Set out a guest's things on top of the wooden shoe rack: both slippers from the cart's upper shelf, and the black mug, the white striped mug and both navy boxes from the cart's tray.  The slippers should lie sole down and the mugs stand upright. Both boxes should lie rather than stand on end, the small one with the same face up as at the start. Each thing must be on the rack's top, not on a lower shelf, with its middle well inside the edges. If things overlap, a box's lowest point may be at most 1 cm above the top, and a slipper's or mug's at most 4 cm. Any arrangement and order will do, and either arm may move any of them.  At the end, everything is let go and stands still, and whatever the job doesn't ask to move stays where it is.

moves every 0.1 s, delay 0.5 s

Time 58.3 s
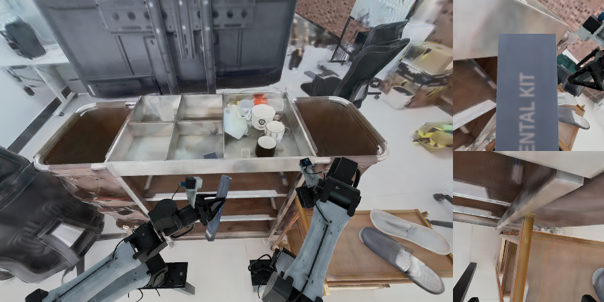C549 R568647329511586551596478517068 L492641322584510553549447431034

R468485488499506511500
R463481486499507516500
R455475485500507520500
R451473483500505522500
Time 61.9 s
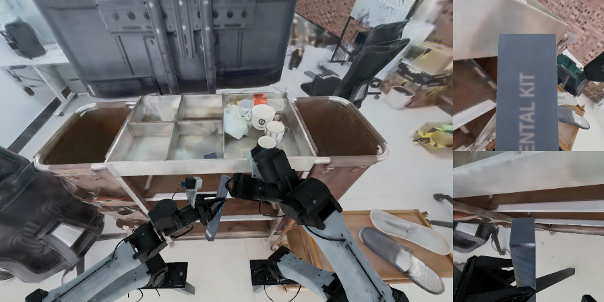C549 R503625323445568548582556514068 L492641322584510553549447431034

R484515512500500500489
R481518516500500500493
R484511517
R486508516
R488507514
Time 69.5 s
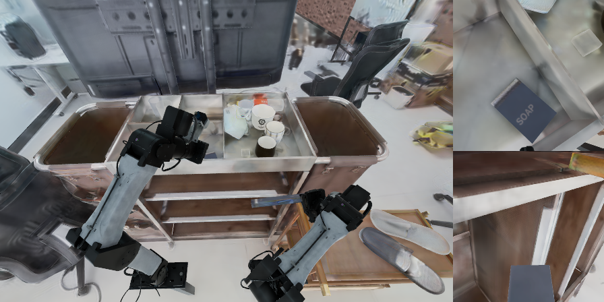C549 R570661329487571569509570429014 L476618355534573559587499451000

R515518492499513514490 L497499498
R516521489499514515490 L498499498
R517522486499516516490 L498499498
R513519488499513515490 L499499498
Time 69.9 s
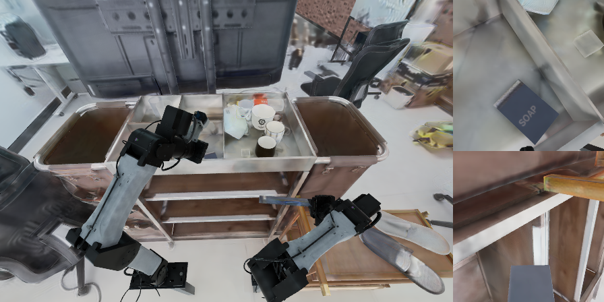C549 R577665327491572568493568427014 L476618356534573560587500451000

R513521485499514515490 L499499498
R514522483499516516490 L499499498
R509520485499513514490
R510522482499515516490
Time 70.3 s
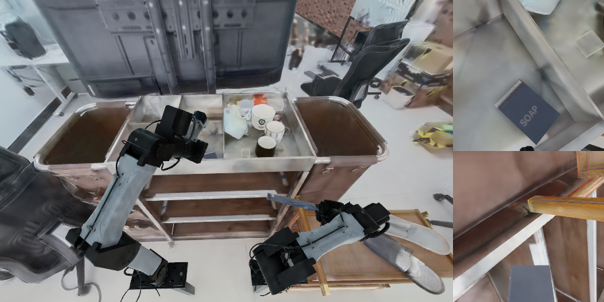C549 R585671323495574568474564428014 L476618356534573560587500451000

R510524478498517516490
R506521482498514514490
R506524480497516515490
R507526478496518516490
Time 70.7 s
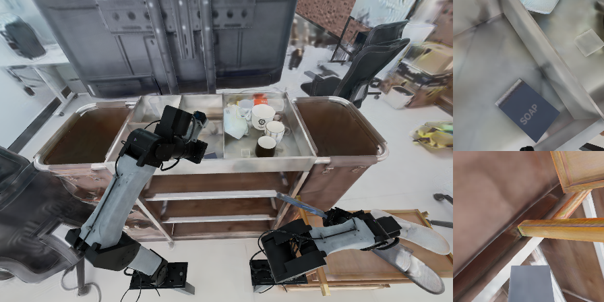C549 R593676317500575566456559433014 L475617355534573560587500451000

R510531475494521518490
R511534472493524519490
R509534476492524518490
R509534477491524518490
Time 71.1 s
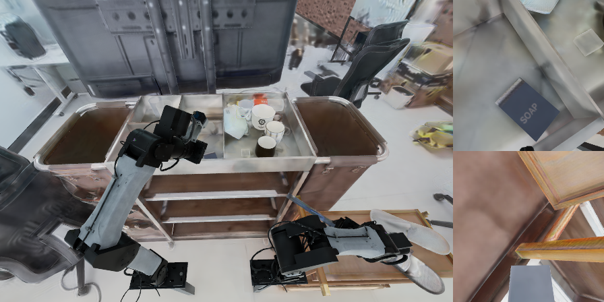C549 R598681311503576565442554439014 L475617355534573560587500451000

R507536480490524519490
R507537480489524520490
R503540482488524521490
R501543483488524521490
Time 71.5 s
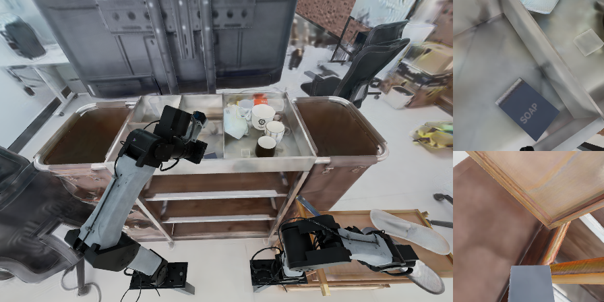C549 R604689303508581558424543451014 L475617355534573560587500451000

R497546484487522520490
R493550485486521519490
R489542490489516516490
R485543492490513513490
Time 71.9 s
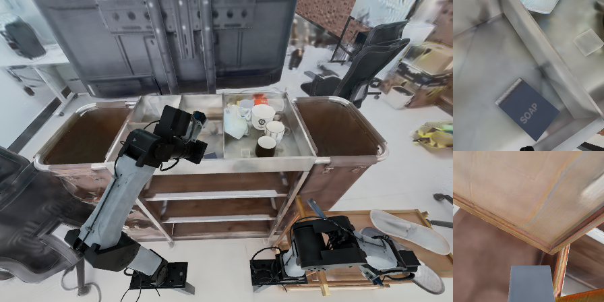C549 R609698297508587548410527465014 L475617355534573560587500451000

R484542493492511511490
R483544494492509510490
R483540495494507510490
R484533497495505508490
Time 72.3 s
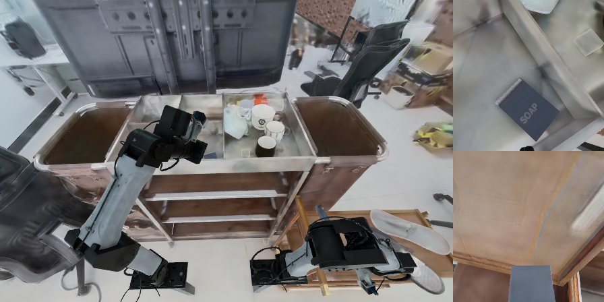C549 R611711293504593536402512482014 L475617355534573560587500451000

R484527498497504506490
R483524499497503506490
R482521500498502507490
R482519500498501507490
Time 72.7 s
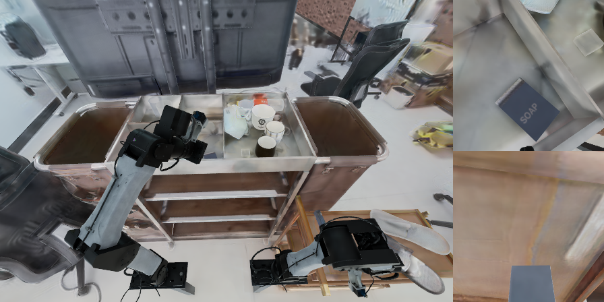C549 R610722291502596529401505490014 L475617355534573560587500451000

R481518500499501508490
R479518500499501508490
R478518500499501508490
R477516500499501508490
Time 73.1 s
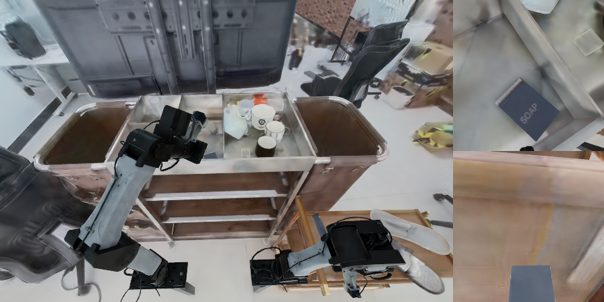C549 R610728291504596527400506492014 L475617355534573560587500451000

R479513500499501508490
R480510500499501508490
R480509500499501509490
R479509500499501509490
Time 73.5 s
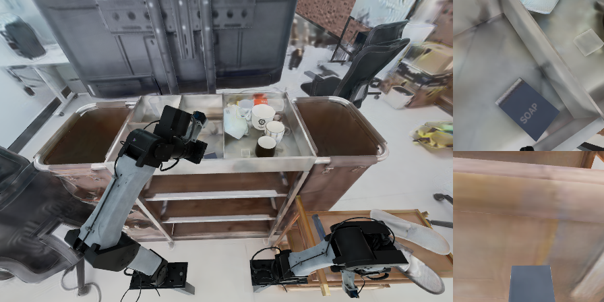C549 R610731291504596527400506493014 L475617355534573560587500451000

R479509500499501509490
R480507500499500508490
R485504500499500507490
R491502500499500504490
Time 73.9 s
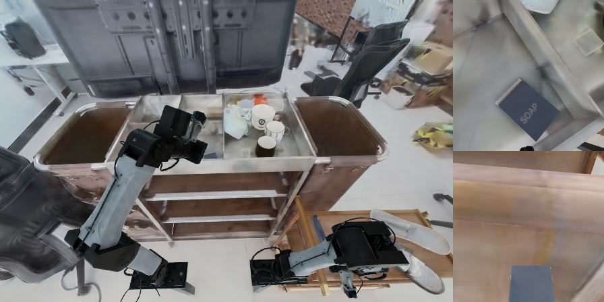C549 R610732291505596527401507493014 L475617355534573560587500451000

R496501500
hold
hold
hold
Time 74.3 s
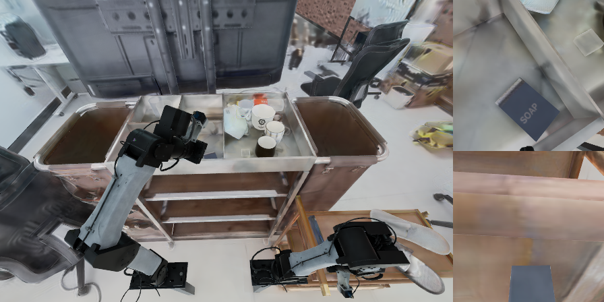C549 R605734291499596526400501493014 L475617355534573560587500451000

hold
R501500500500500500529 L506505507499508501500
R501500500500500500529 L512509514499516501500
R501497500500500500523 L517513520499523501500
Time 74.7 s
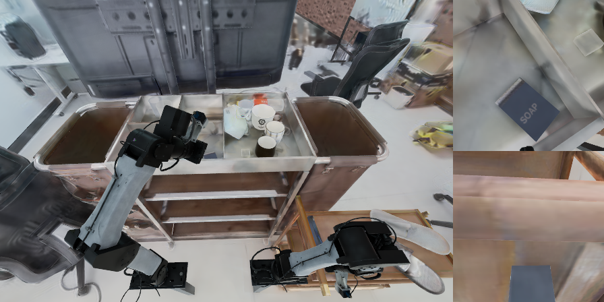C549 R604735291497597526400499493014 L475617355534573560587500451000

R501495500 L522516521499528501500
R503480500 L523512518500529500500
R506466500 L523508514501529499500
R510456500 L520506510501526499500
R513451502500497495540 L514513505497519502500
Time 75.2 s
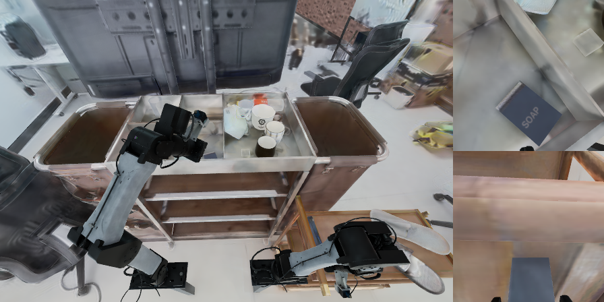C549 R604735291497597526400499493040 L476620359538574556583500444000

R509451503500495496540 L508520502494512506500
R505455503499494497535 L504524500492507508500
R507455506498489495516 L503526499491504509500
R509455509498484492509 L503526497491503510500
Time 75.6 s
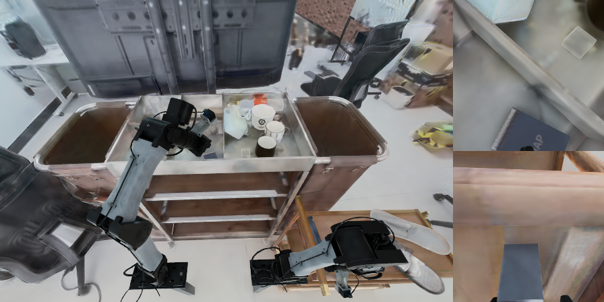C549 R605728291497597526400498493040 L481623367549574545567501426000

R508463508498484492500 L501522497492502508500
R509464509497482489500 L499522494492502508500
R509463510497480488500 L497522493493501509500
R510459513496477485500 L498521493493501509500
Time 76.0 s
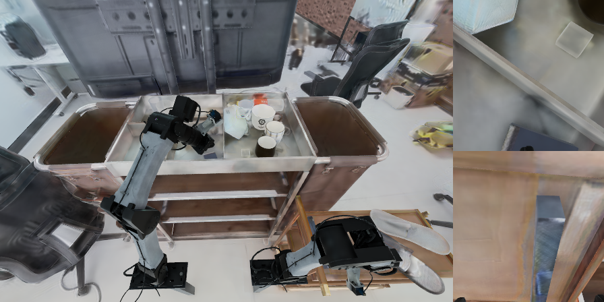C549 R608715292500597525401503489092 L483628369549579538561501420000

R511456515497475484500 L499522495493502508500
R506456515496474484500 L497522494493502508500
R501457515496474485500 L494520493493501508500
R495458515496474485500 L495518491494501508500
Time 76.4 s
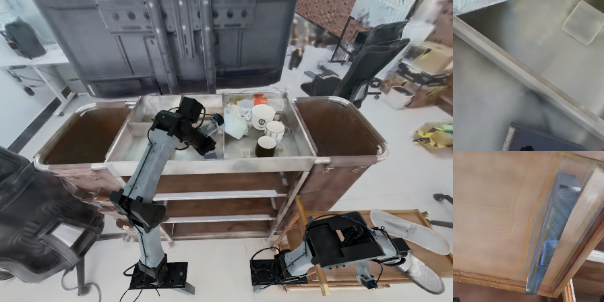C549 R610705296502597524404509472092 L483633369543584533560500420000

R491457515496474485500 L497519491494501507500
R488457514497473485500 L498520492494502506500
R486457514497473485500 L498518492495502504500
R485458514497474484500 L485512498497500503500
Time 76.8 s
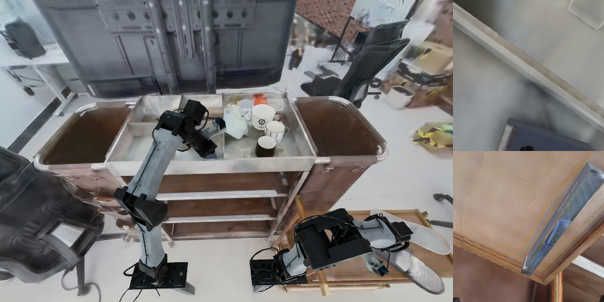C549 R611694302509597523416520450092 L482637369538588529560501420000

R485458515497474484500 L472508502498498502500
R485457515497474484500 L464507507497494502500
R485456515498474483500 L457507513497489503500
R484456515498475483500 L462508517496484503500
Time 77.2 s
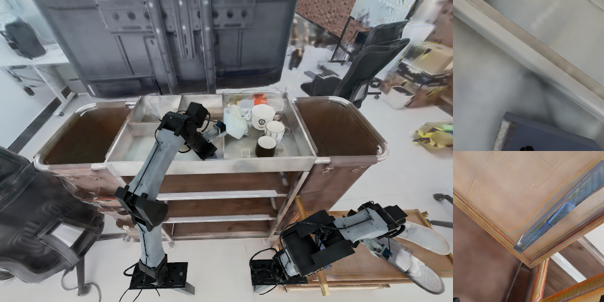C549 R606683307513596523435526429092 L481641368534590526560500420000

R482456515499475483500 L468508520496480503500
R482456515499476482500 L476509521496478503500
R481456515500476482500 L483511520495478502500
R489467509500483486500 L491509511495485501500
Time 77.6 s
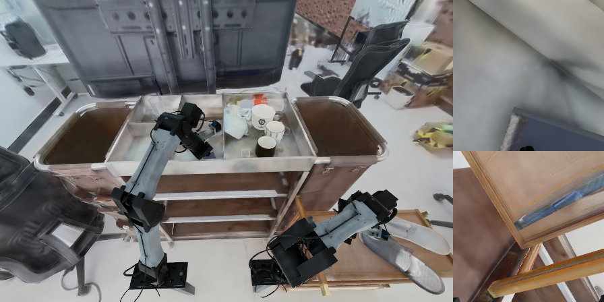C549 R599673312518595525459530414092 L474641371535589529564500423000

R489466508501484486500 L492506510496485501500
R486465510500483486500 L491505511496484501500
R488468510501485487500 L492506509496486501500
R486464510503484486500 L494508504496491501500
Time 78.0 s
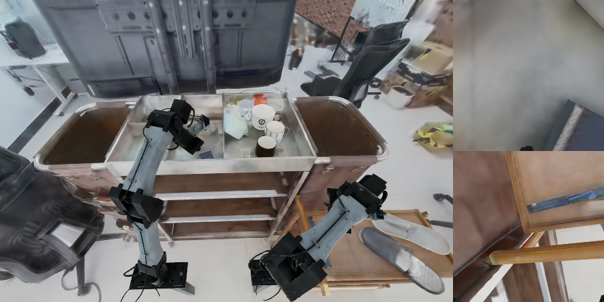C549 R592662318523593529487533406092 L466642378527590535577501436000

R484463509502483485500 L495509498495494501500
R486467509503485487500 L495508497496496501500
R483463510504483486500 L496495497499497499500
R480461510503482485500 L496482497503498497500
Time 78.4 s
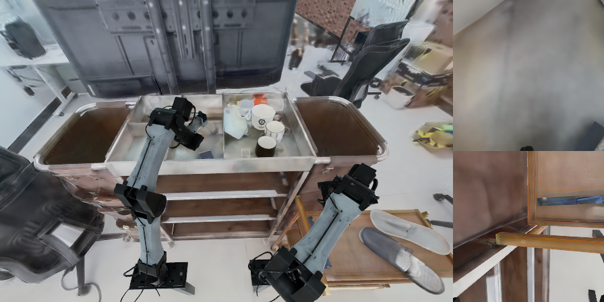C549 R586654322525591533508532405092 L465641383523589539585501447000

R478460513504481485500 L497470489506499495500
R480462511504483486500 L499464481508499494500
R485468508504486488500 L501460472509500493500
R491475505503490490500 L502462475509500494500
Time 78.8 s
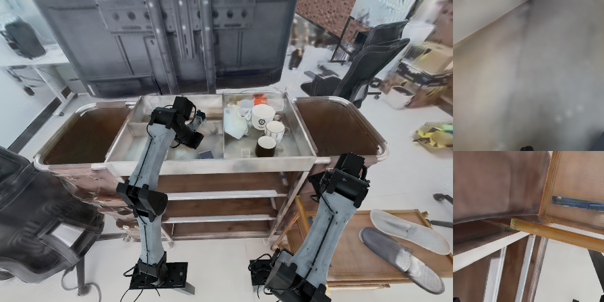C549 R580647324527589537525530408092 L464641383521590538587501450000

R488473509504489489500 L504467475511501493500
R482470513504485488500 L505477476510501492500
R484470513505487489500 L505486480508501493500
R484469515506487489500 L507479482512502492500
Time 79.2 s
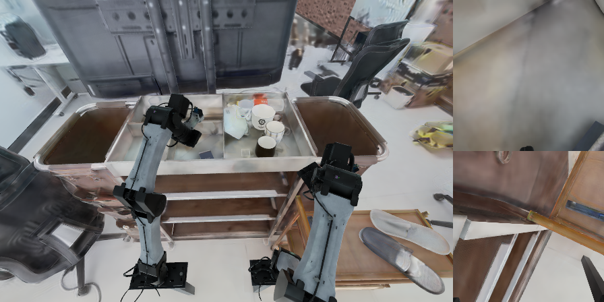C549 R571637328527586544548527416093 L463634380523587544588501452000

R482469516506486489500 L509476483514502491500
R482471516506487490500 L509479484512502492500
R481471518506487489500 L508481491509502494500
R480472519506487489500 L508485498507502495500
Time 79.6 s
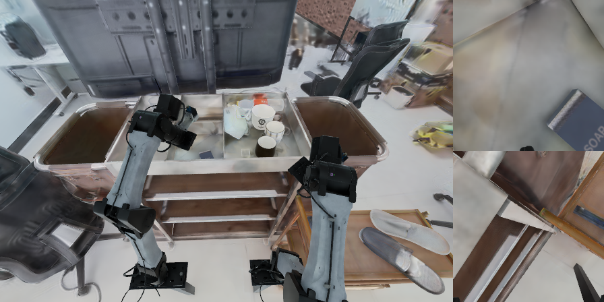C549 R564631332526583549563524426093 L461628371526583550588501453000

R480473520507488489500 L507493501503502497500
R479473521507488489500 L507496499502502497500
R477473522507487488500 L506496498502502498500
R478473521508488489500 L506496498502502498500
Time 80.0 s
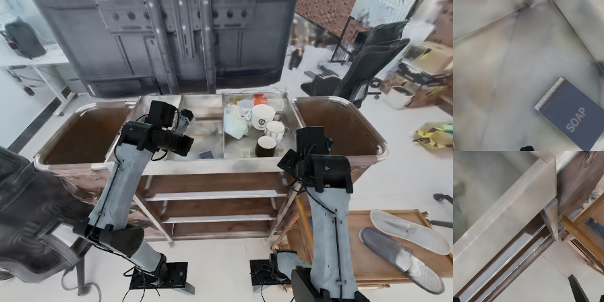C549 R556625337524581553575519437093 L461623366530576558588501453000

R478476523508488489500 L505497498
R480478523508489489500 L503496498
R481479523508490490500 L501496498
R487481520507493492500 L500497498
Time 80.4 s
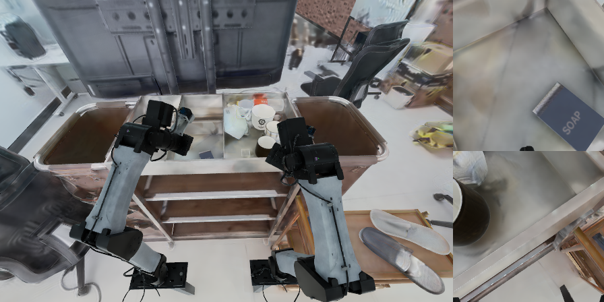C549 R546620343522578559587512452093 L462622367531574559588501453000

R493484520508496495500
R497486519508497497500
R498487519508498498500
R498487520508498498500 L500502501
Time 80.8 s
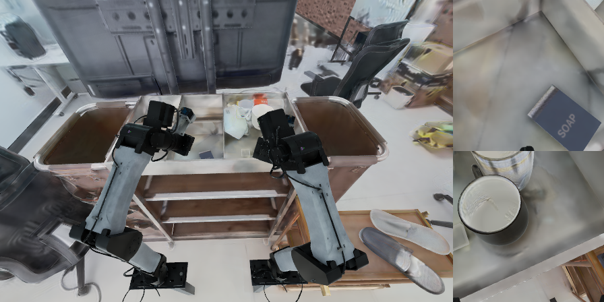C549 R537617349520575563594504466093 L463621366533573560588500452000

R498488520508499499500
R499486518509499500500
R499485517509499500500
R499485517509499500500
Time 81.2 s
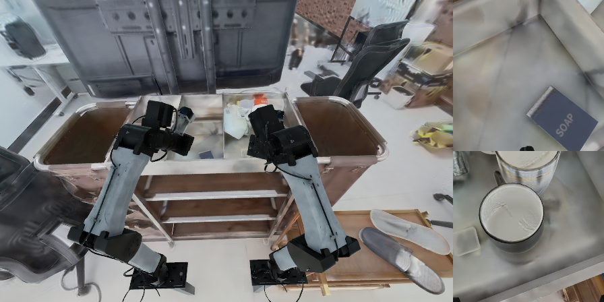C549 R534616353521574564595499470093 L463621366533573560587500452000

R498486517509499500500
R499485514509500501500
R500484511509500501500
R501484509508500501500
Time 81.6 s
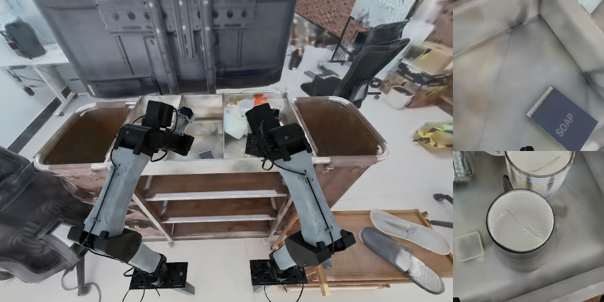C549 R533617356521574564596497472093 L463621366533573560587500452000

R502484509508501501500
R502485509508501501500
R502486508508501501500
R502487507507501501500
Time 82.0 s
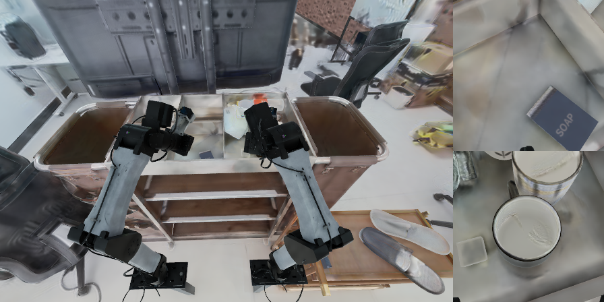C549 R532618358520574564596497473093 L463621366533573560587500452000

R502489504506501501500
R502492502504501501500
R502495500
R501497498
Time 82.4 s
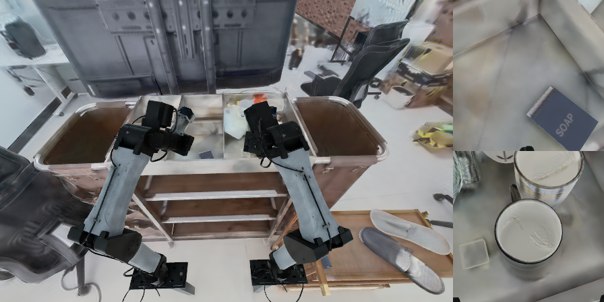C549 R532617360520573566596497474093 L463621366533573560587500452000

R501498497
R500498497
R500499498
hold
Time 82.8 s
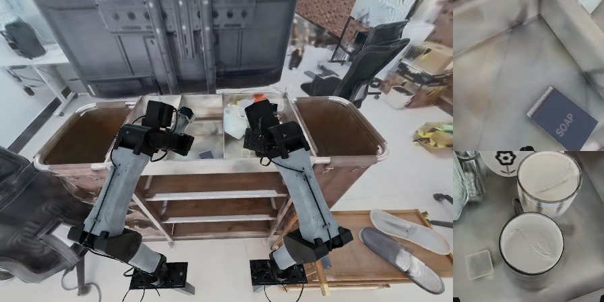C549 R532615361520570569596499473093 L463621366533573560587500452000

hold
hold
R503509508495495501500 L510503498498505501500
R506516516491491501500 L520506496496510502500
